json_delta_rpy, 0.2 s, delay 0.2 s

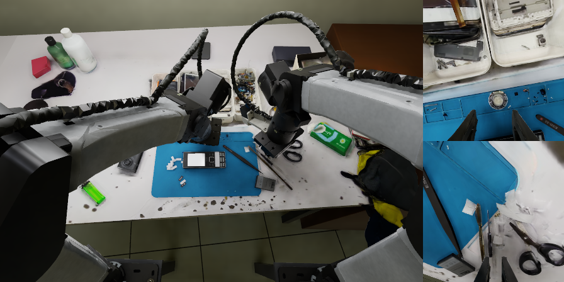R 298 -134 40, -1 0 -100, 66 -76 -1, 15. L 348 44 39, 40 -6 -91, -14 -99 0, 40. Camera 54 14 552, 47 1 -88, 2 -100 0

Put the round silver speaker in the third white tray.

{"right": {"position": {"x": -1.7, "y": -0.5, "z": -1.5}, "rotation": {"roll": -0.1, "pitch": 0.2, "yaw": -0.3}}, "left": {"position": {"x": 2.7, "y": -3.0, "z": -4.9}, "rotation": {"roll": 0.1, "pitch": 0.1, "yaw": 0.0}, "grip": 0.44}}
